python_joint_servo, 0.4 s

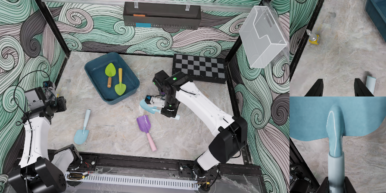R joints 39 94 87 -86 0 -37, 215 -136 186, -2 -4 -100, 96 -27 -1, 21. L joints 28 55 39 -33 9 10, 259 411 155, 65 16 -75, 24 -97 0, 45. Camera -110 -36 893, 50 2 -87, 6 -100 1
right.servo_j([0.689, 1.640, 1.519, -1.502, 0.007, -0.638])
right.gripper.move(0.021)
left.servo_j([0.494, 0.966, 0.677, -0.568, 0.155, 0.183])
left.gripper.move(0.045)

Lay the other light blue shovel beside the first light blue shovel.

right.servo_j([0.860, 1.780, 1.667, -1.437, -0.039, -0.852])
right.gripper.move(0.000)
left.gripper.move(0.046)
